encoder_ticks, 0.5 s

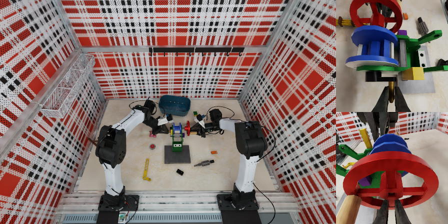R joints 8 119 72 -22 -74 -60, 376 -89 105, -5 97 -25, 99 1 -16, 8. L joints -19 112 89 -53 43 62, 353 57 138, -6 -72 -69, -99 -2 10, 8. Camera -125 52 895, 64 0 -77, -1 -100 0
2135,3397,2867,1794,1207,1367,8,1835,3325,3055,1450,2542,2752,8

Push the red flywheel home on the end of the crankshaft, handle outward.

2161,3390,2845,1884,1221,1442,0,1818,3319,3052,1473,2558,2749,0
